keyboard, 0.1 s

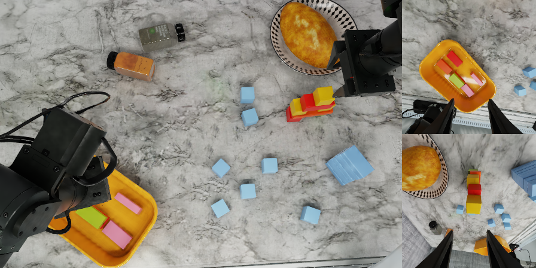R 241 558 242, -21 98 5, 13 7 -99, 47. L -188 557 64, -3 98 20, 97 -2 23, 49. Camera 749, 0 97 25, 100 0 0

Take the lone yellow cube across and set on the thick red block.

-
